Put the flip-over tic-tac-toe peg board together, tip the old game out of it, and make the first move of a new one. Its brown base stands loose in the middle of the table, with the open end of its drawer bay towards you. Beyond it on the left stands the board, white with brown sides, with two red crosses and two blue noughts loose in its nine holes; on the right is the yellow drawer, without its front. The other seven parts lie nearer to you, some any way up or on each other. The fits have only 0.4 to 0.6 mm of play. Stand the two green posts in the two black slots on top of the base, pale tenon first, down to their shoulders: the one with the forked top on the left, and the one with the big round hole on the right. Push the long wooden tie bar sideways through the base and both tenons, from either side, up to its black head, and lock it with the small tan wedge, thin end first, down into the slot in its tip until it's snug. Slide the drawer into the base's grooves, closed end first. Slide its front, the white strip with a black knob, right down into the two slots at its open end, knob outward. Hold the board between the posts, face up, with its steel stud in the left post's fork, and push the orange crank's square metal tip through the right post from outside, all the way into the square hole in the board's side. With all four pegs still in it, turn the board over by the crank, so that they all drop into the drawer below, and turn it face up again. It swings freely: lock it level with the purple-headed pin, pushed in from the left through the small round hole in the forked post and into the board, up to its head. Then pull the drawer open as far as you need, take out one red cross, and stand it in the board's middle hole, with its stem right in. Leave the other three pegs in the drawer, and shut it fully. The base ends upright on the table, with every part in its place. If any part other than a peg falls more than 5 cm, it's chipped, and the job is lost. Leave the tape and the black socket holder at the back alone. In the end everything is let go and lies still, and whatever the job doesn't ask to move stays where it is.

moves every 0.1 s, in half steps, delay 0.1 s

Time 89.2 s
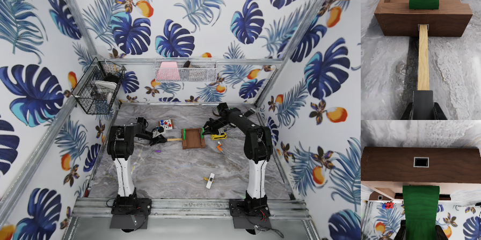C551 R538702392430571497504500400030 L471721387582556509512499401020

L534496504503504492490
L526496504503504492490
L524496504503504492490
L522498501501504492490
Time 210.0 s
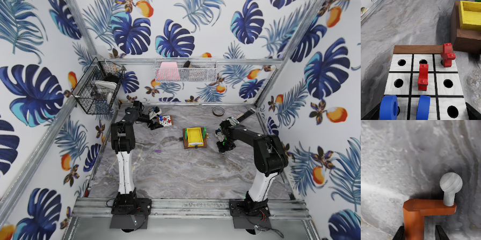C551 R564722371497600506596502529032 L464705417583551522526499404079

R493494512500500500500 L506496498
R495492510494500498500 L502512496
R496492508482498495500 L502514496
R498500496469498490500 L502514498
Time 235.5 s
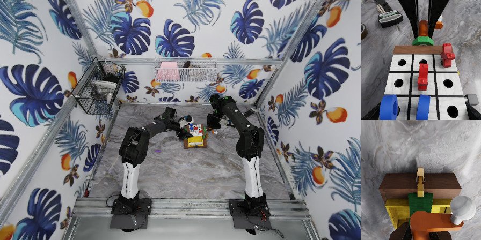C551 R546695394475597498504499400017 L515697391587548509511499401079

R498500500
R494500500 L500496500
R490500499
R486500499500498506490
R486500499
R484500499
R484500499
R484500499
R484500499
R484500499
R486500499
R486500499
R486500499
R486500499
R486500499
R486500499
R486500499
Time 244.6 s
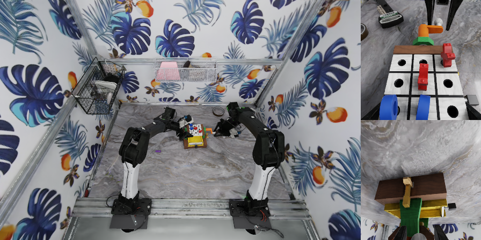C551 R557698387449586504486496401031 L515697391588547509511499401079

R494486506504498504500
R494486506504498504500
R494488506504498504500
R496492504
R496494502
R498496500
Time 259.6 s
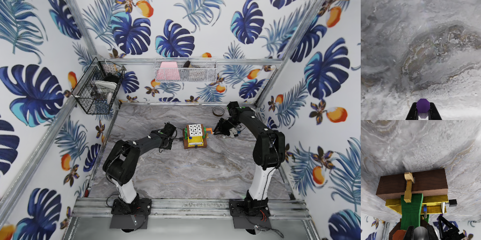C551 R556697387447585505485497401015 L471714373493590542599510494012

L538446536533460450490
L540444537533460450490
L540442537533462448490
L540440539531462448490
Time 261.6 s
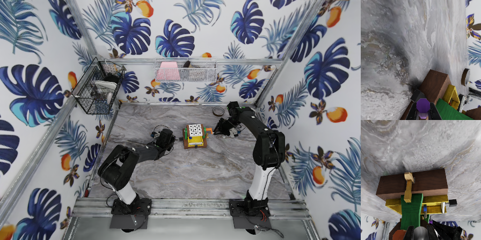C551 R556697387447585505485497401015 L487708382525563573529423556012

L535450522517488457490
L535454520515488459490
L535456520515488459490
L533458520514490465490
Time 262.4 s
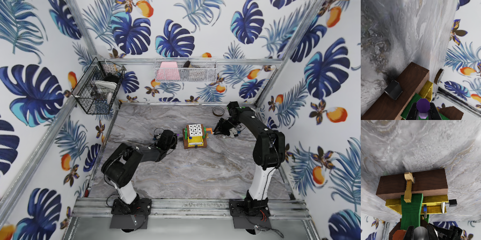C551 R556697387447585505485497401015 L492705385532553578499417556012

L515464511513500489490
L515466511513500491490
L515466511513500491490
L513470509512500493490
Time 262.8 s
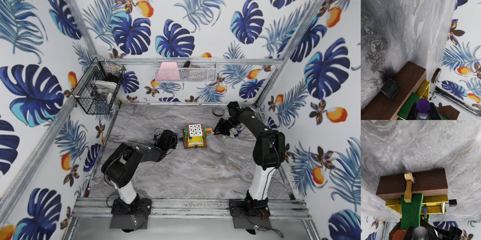C551 R556697387447585505485497401015 L493704386533551579497417555012

L509476509508500495490
L504484506506500496490
L500490504
L500494504
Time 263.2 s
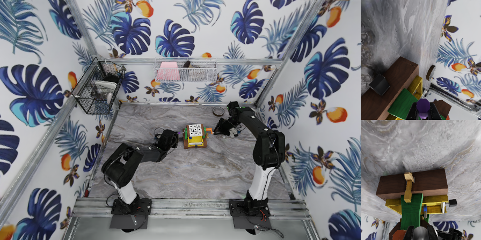C551 R556697387447585505485497401015 L494701386535547581495415552012

L500496502
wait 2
L502498500
R500498500 L504498500500502502490
R498498500 L508498501
R498496500 L512498501
R498496500 L518498501
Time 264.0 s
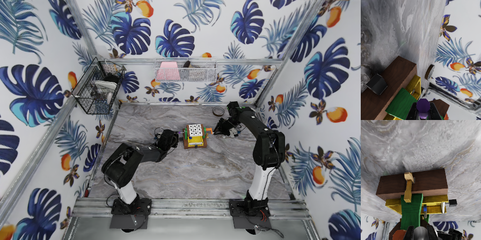C551 R556697387447585505485497401015 L495701387535546581495414551012

L522500501
L514504503
L518504501
L524504502
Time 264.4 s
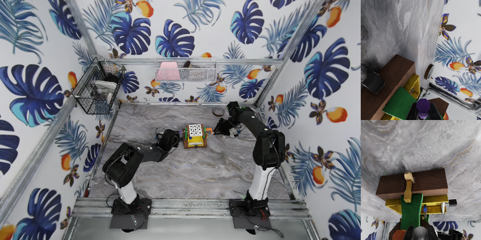C551 R556697387447585505485497401015 L496700387534546582495414551012

L522502501
L516500503
L510500503
L508500503
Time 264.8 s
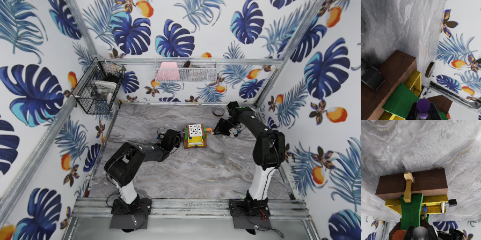C551 R556697387447585505486497401015 L499701387535546581496414551012

L508500503
L506500502
L506500502
L504500502
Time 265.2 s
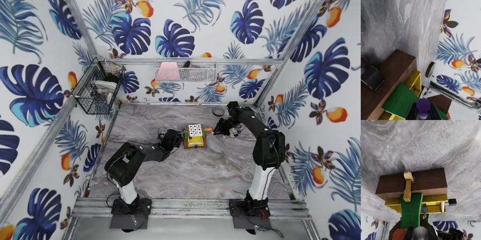C551 R556696387447585505485497401015 L499701387535547581496414551012

hold
hold
hold
L502500500
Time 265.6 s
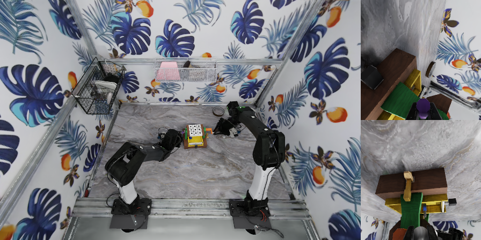C551 R556696387447585505485497401015 L500701387536547581496414552012

L506500500
L510500501
L514500501
L512500501
L510500501
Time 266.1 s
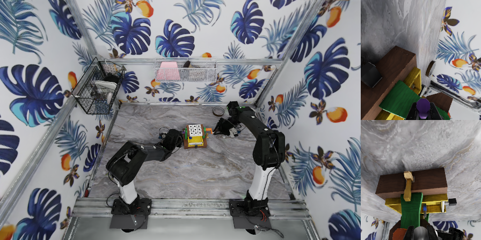C551 R556696387447585505485497401015 L502701387536547581496414551012

L504500500
hold
hold
hold
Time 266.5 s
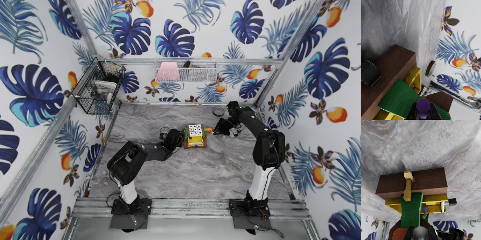C551 R556696387447585505485497401015 L502701387535547581496414551012

R500500500500500500507 L500500500500500500507
R502500500
R502500500500500500516 L500500500500500500516
R502500500500500500515 L500500500500500500515
R502500500500500500510 L500500500500500500510
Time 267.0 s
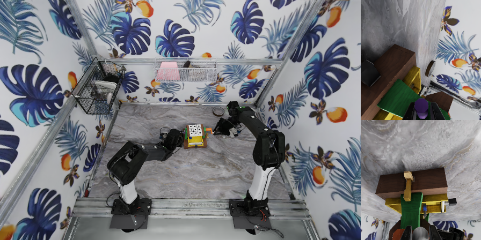C551 R556696387447585505485497401025 L502700387535547581496414551021

hold
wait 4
R504492500 L496500496
R508486501 L495498492
R514468499 L489492477
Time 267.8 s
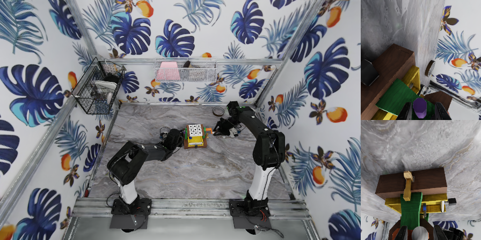C551 R556696387447585505485497401029 L503700387535546581495414551026

R518458495 L482484463
R520460493 L478474442500502506500
R521468491 L476464434501504512500
R513486491 L488468437500510524507
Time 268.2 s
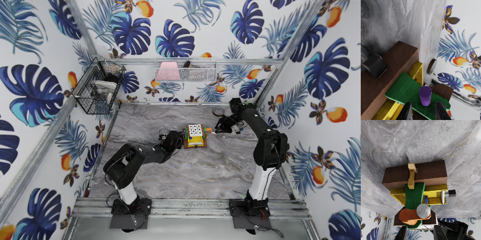C551 R558689387447585507485498401029 L501698382536547581497414551026

R506498492 L494484439500514538507
R504504494 L501506448497516548500
R504504496 L505512456499518554500
R504504498 L508504468500520556500
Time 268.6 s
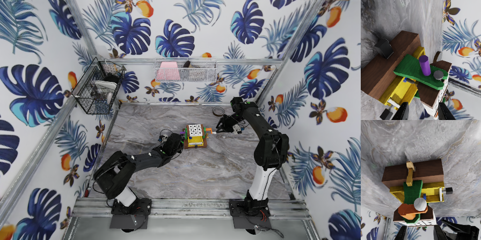C551 R558688386447585506485497401029 L503696374535552578513415551033

R504504500 L512496475503520554500
L511498477502520556500
L511508477502520556500
L510520477500520560500
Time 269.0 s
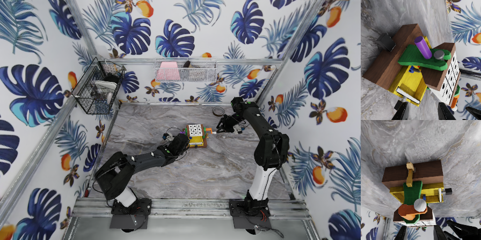C551 R559688386447585505486497401029 L507694370531558575537419547033

L507528478498520562500
L507526480500520562500
L507522482500520560500
L507522482500520560500
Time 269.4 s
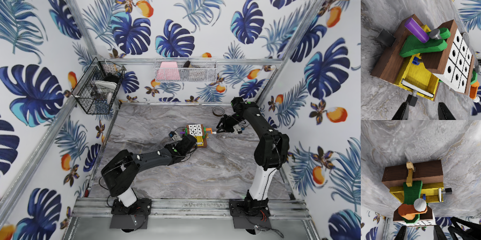C551 R559688386447585505486497401029 L512696367524564573560431541033

L507522484500520562500
L507524484500520562500
L505524486502520562500
L503526488502520562500
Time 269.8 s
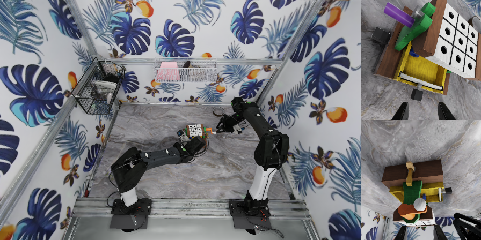C551 R559688386447585505486497401029 L517698365516569571579448532033

L503526490502520562500
L503528492500520562500
L502528494500522562500
L492522496501516548500
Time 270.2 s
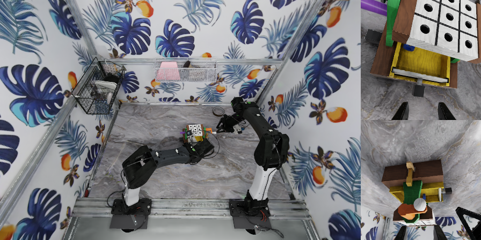C551 R559688386447585505486497401029 L522702364507571570592469523033

L486522499501512542500
L484520503502510536500
L492518507502508534500
L494520506502508532500
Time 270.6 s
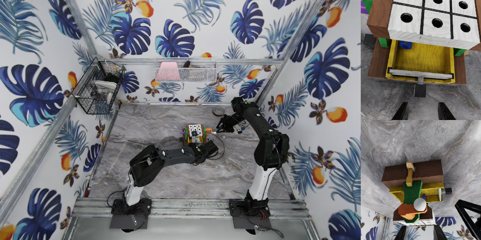C551 R559688386447585505486497401029 L523705364500571570597484516033

L490514501500506526500
L488514501500506524500
L486512503501504520500
L490514507503504520500
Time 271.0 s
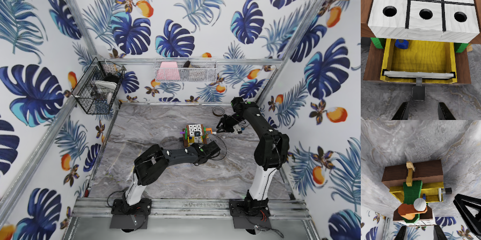C551 R559688386447585505486497401029 L524707365497571570599492513033

L488514505501504518500
L488508503501502516500
L488502503501502512500
L488498503501500510500
